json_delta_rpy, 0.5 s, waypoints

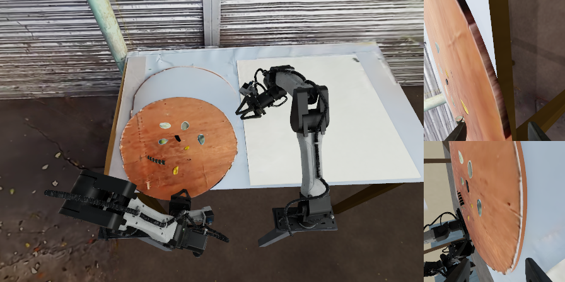R 407 -112 63, -27 83 -50, 15 -47 -87, 50. L 85 118 13, 79 -12 -60, -59 11 -80, 56. Camera -151 24 860, 48 -1 -88, -4 -100 0

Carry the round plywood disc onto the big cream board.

{"right": {"position": {"x": -1.1, "y": -0.5, "z": -4.1}, "rotation": {"roll": -0.6, "pitch": 0.2, "yaw": 0.1}, "grip": 0.53}, "left": {"position": {"x": -1.1, "y": 12.5, "z": -3.5}, "rotation": {"roll": -0.5, "pitch": -3.5, "yaw": -4.4}}}
